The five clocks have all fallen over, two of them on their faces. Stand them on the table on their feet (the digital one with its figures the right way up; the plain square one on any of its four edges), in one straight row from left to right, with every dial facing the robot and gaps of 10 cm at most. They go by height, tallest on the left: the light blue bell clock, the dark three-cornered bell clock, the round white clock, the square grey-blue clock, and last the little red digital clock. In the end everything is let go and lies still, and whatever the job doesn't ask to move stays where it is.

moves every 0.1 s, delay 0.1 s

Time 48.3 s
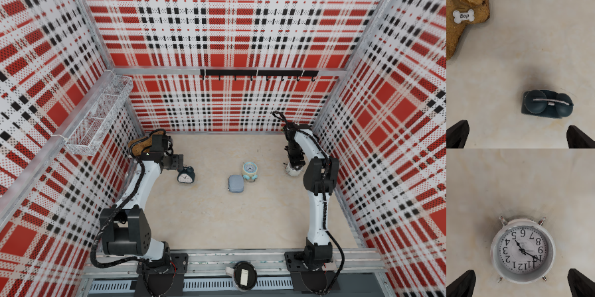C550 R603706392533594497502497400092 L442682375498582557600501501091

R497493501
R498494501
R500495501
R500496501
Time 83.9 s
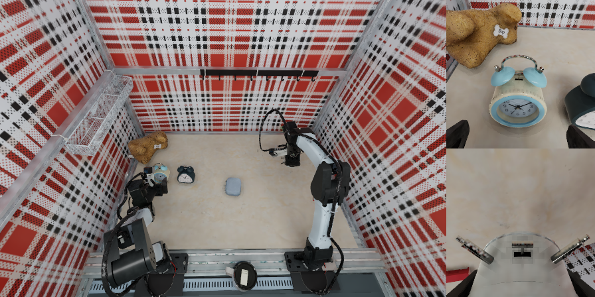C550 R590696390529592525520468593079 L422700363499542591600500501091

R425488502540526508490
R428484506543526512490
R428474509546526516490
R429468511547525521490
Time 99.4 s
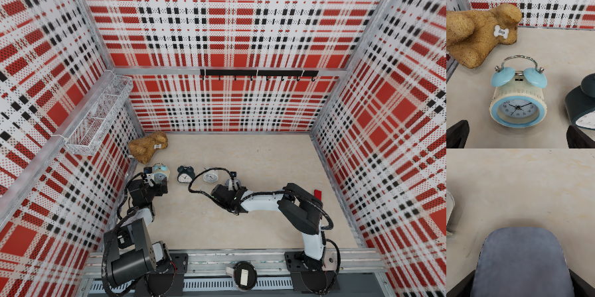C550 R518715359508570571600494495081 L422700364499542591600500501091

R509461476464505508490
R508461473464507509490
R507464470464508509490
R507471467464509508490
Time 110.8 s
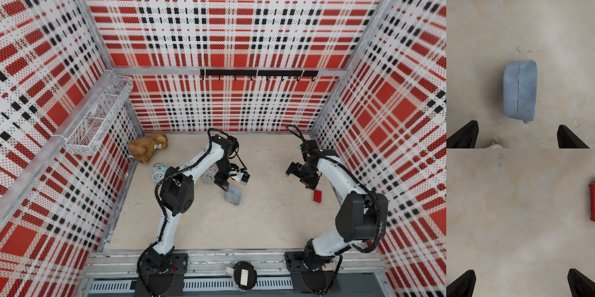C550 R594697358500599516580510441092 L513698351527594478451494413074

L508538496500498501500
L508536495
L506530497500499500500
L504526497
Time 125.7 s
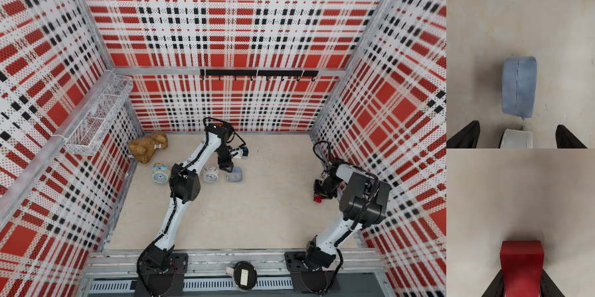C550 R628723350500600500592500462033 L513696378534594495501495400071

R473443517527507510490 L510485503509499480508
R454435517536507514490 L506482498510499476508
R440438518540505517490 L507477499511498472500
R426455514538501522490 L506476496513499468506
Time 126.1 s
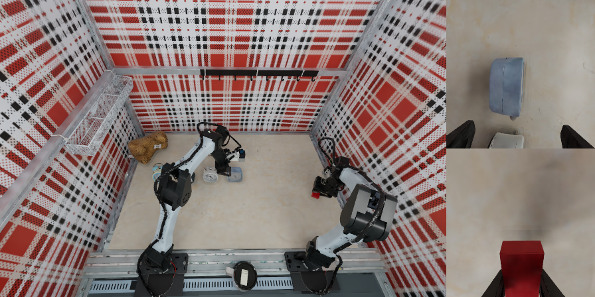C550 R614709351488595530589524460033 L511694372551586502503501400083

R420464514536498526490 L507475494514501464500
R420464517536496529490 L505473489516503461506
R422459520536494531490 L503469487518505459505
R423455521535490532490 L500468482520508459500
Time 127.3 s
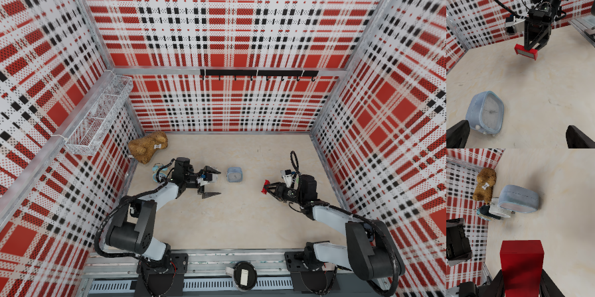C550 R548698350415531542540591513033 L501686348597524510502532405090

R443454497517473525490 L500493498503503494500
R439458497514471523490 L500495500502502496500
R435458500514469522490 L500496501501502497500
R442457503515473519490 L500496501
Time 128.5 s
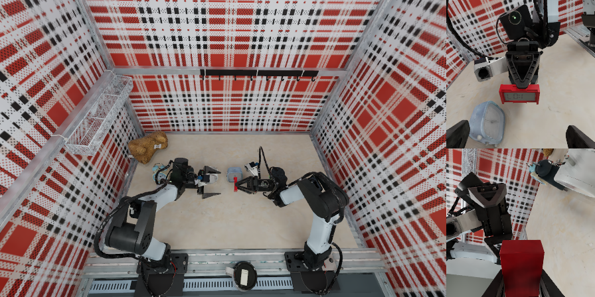C550 R518692349400504501504596526033 L501684348598520508501534406090

R496482501508498504490
R497484501507498503490
R498488500505499502490
R499492499503500502490
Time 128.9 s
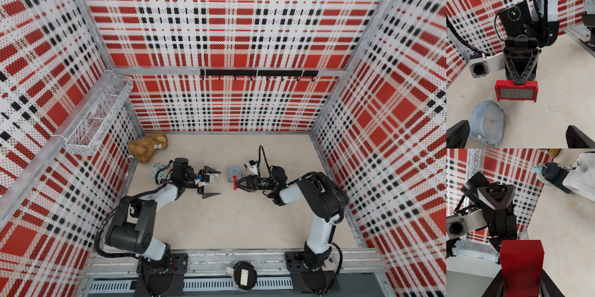C550 R517689350400502500502595531033 L501684348598519508501534406090

R500494499
R500495500
R501498500
hold
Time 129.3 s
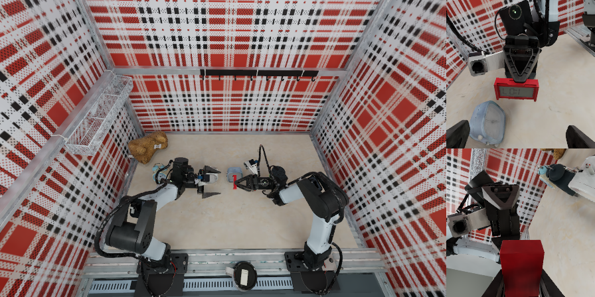C550 R517688350400500499500595533033 L501684348598519508501534406090

hold
hold
R501500500509500499490 L500502499489500500500
R501500500518500499490 L500503497477500501500
R501501500526500499490 L500502500472500500500
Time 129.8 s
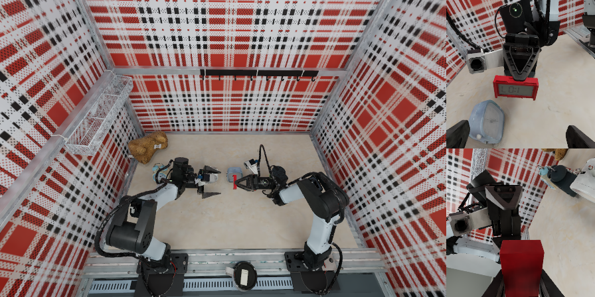C550 R517687350400500499500592539032 L501684348598521507501528404090

R501503500530500499490 L500500501472500500500
R501504500533500499490 L500500500477500499500
R501504500535500499490 L500500499482500499500
R501503501536500499490 L500500496488501499500
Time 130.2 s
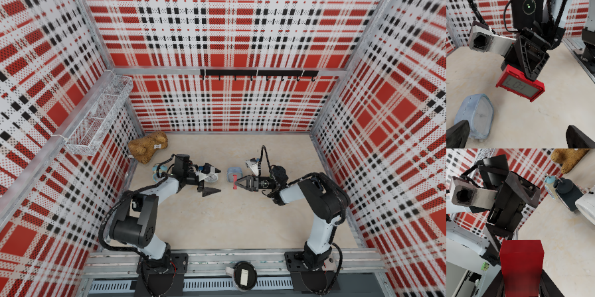C550 R517687350400500499499574568032 L501684350598522503502505400090

R501503501537500499490 L500500496492501499500
R501503501537500499490 L500499496495501499500
R501502501537501499490 L500499497497501499500
R500502500538500499490 L500499498
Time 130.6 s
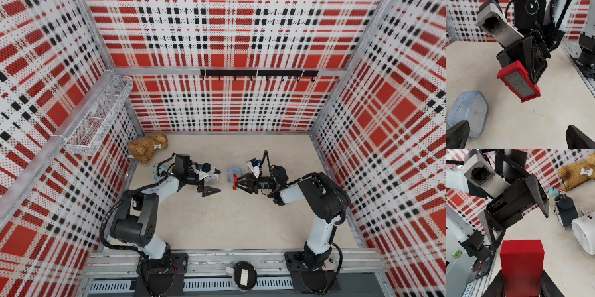C550 R517686350400500499499549587033 L501684350598522502502501400090

R501502501538500499490 L500499498
R501503501538500499490
R500504501538501499490
R500504501539501499490
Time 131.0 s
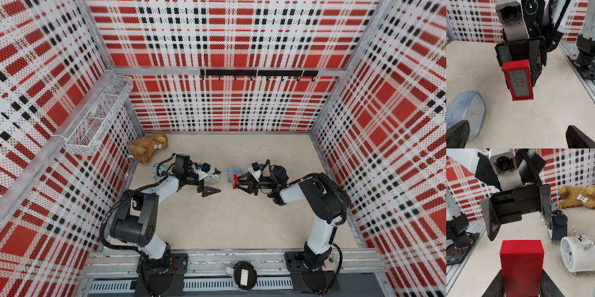C550 R517686350400499499499513599033 L501684349598521501501500400090

R500503501539500499490
R500503500540500499490
R500503501540500499490
R500504501540501499490
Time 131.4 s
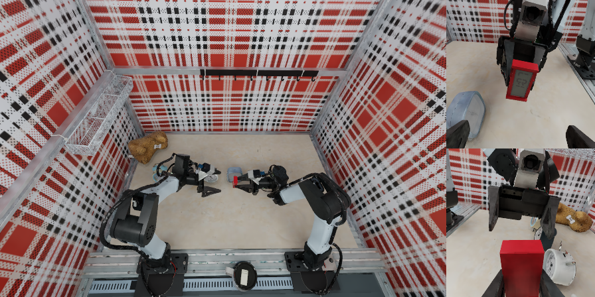C550 R517686350400499499500475597033 L501684349598521501501500400090

R500504501541501499490
R500505501541501499490
R500505501541500499490
R500505500542500499490
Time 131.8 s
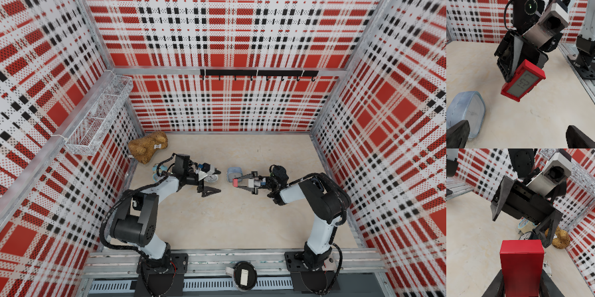C550 R517686350400499499500439579033 L501684349598521501501500400090

R500506501542500499490
R500506501542500499490
R500507501542500499490
R500508501540501499490
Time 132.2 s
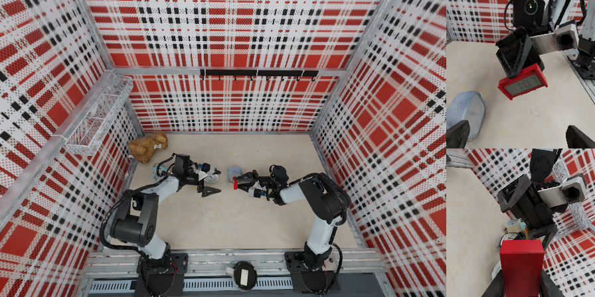C550 R517685350400499499500412547033 L501684349598521501501500400090

R500508501538501499490
R500509501532501498490
R500510501527500498490
R500511501519500498490
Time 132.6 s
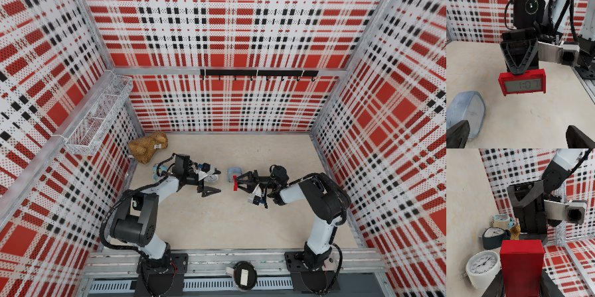C550 R517685350400499499501401512033 L501684349598521501501500400090

R500511501512500498490
R500511501506500498490
R500511501
R500511501
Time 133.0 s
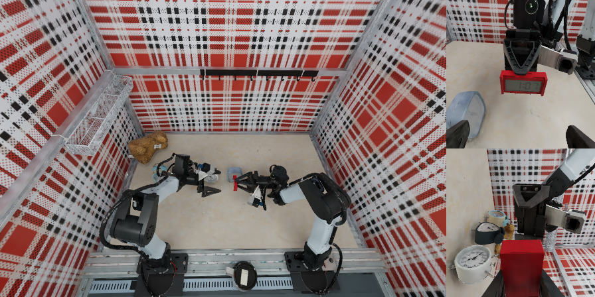C550 R517685350400499499501400500033 L501684349598521501501500400090

R500511501498500498490
R500511501497500498490
R500510501497500498490
R500510501496500498490
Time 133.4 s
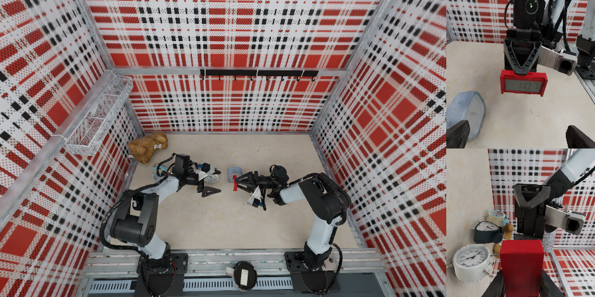C550 R517685350400499499501400498033 L501684349598521501501500400090

R500509501496500498490
R500506501497500499490
R501503501
hold
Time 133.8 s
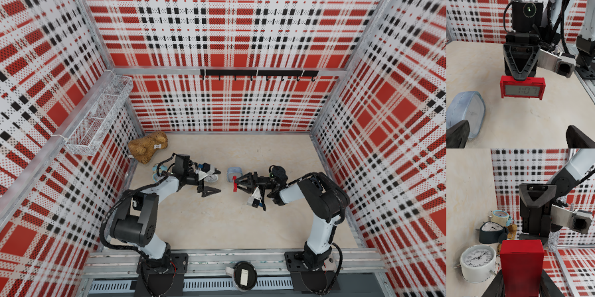C550 R517688350400500499500400501033 L501684349598521501501500400090

hold
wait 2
L501506500498499505500
L503512499496497510500
L507513500496497515500
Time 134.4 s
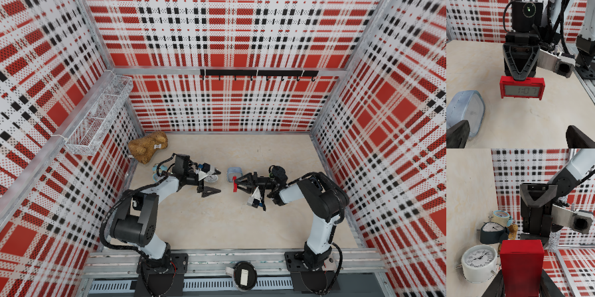C550 R517688350400500499500400502033 L501686349597525502503497400090

L511512501497498519500
L519505503501499521500
L522503505503499521500
L527506503503500518500
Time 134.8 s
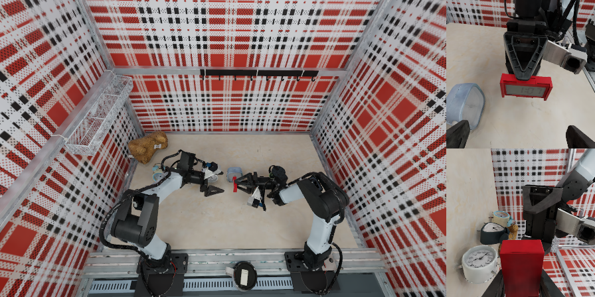C550 R517688350400500499500400502033 L507685350592539502503499400090

L530510502502500514500
L527514500499500510500
L522514500498499507500
L515509502499498504500
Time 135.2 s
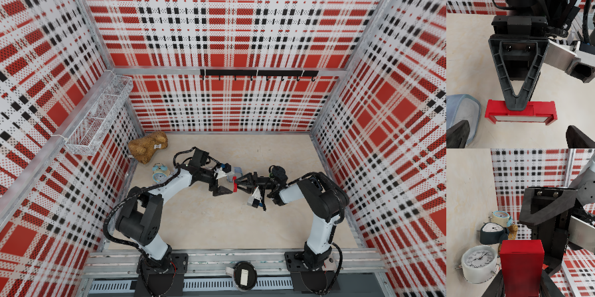C550 R517687350400500499500400502033 L515688348587549499500499400090

L512503504501498502500
L508499505
L506499505
L505500504
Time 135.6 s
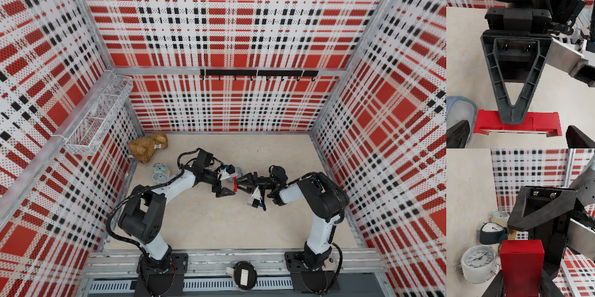C550 R517687350400500499500400502033 L517689349587550500501499400090

L505499504
L505500503
L505500503
L504499503
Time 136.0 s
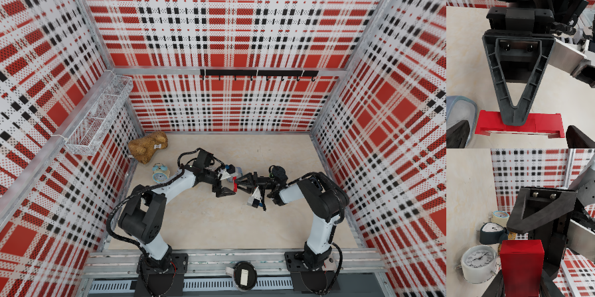C550 R517687350400500499500400502033 L518690349586551500501499400090

L502498503
L501497502
hold
hold
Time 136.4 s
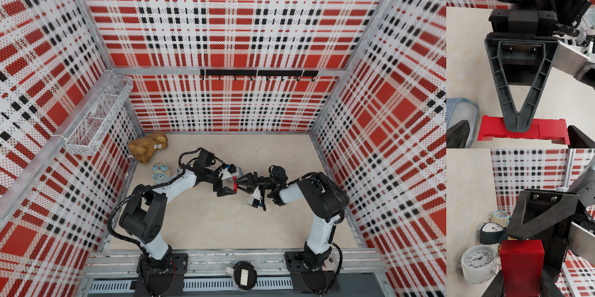C550 R517687350400500499500400502033 L518689350586551501502500400090

hold
hold
L500500500500500500460
L500500500500500500460
L500500500500500500460
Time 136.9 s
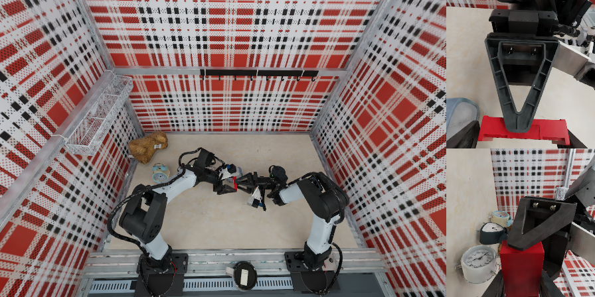C550 R517687350400500500500400501033 L518689349586551501501499400062

L499500502500500500460
L499500502500500500460
L499500501500500500460
hold
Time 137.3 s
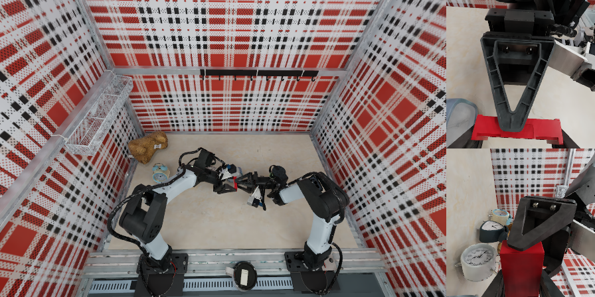C550 R517687350400500500500400502033 L518689349586551501501499400062

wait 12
R500500499500500500522
R500500499500500499522
R500500499500500500520
hold
R499499503
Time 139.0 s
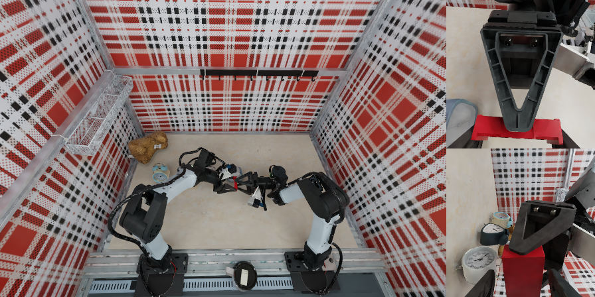C550 R517687349400500497500400502054 L518689349586551501501499400062

R499499503
R500499503
R511501501499501499500
R521503498497499499500
R545502503492508498500
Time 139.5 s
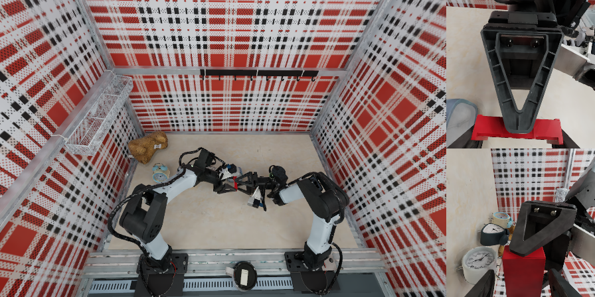C550 R518689349400501498499400503054 L518689349586551501501499400062

R565497510488517497500
R569494509482525497500 L500502506500496501490
R562494505478529497500 L501504513501493502490
R555505502473531498500 L518516514497488507490
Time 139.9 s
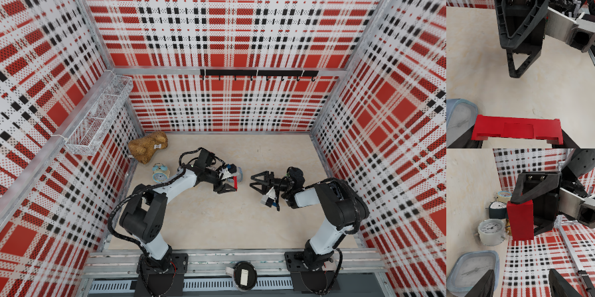C550 R540686353403504522499401514054 L518689350586551502502500400062

R554513502469533498500 L534529513493485511490
R556515505468535499500 L541528511491478516490
R556515506467537500500 L536519513491471518490
R557513505470538501500 L527508519495463518490
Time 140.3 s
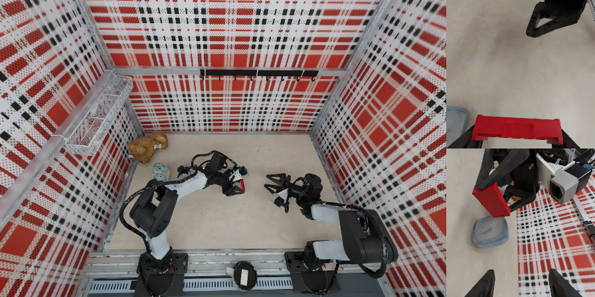C550 R557685353416514552506406534054 L530698350577563507515493401062

R559515505471539502500 L522505523496459517490
R562518504473541503500 L518512523497456516490
R564519503475542504500 L516517523497455515490
R566517502478543505500 L513518525500454513490
